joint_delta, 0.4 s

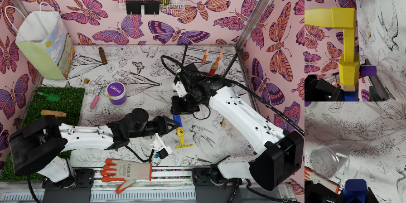R joints 30 80 68 -63 -14 21, 229 -131 169, 10 34 -94, 20 -93 -31, 26. L joints -63 95 41 34 14 104, 171 -124 157, 20 -93 -31, 8 33 -94, 34. Camera -93 -21 849, 47 -2 -88, -2 -100 2

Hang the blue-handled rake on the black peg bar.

R500500500500500500474 L523372493360525510501
